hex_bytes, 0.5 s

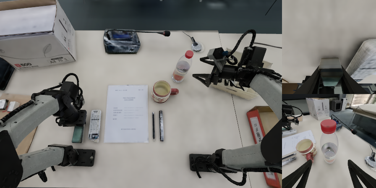R 251 564 326, -80 41 43, 48 1 88, 87. L -295 706 103, 0 98 -21, 100 0 -1, 43. Camera 728, 0 94 34, 100 0 0

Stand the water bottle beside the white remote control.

80D80D99A7FC7FF7FD0157E57FC8168047E67F5FFF
